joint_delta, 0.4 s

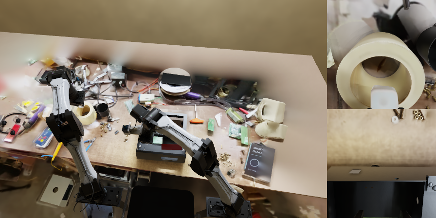R joints 56 137 134 -75 -8 -33, 265 129 110, -1 26 -97, 100 0 -1, 35. L joints 26 134 135 -87 2 21, 420 503 134, 8 0 -100, 8 -100 1, 24. Camera -97 11 971, 54 3 -84, 9 -100 2

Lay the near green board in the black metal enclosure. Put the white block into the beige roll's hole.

R502504452560500502489 L497532489518484494489
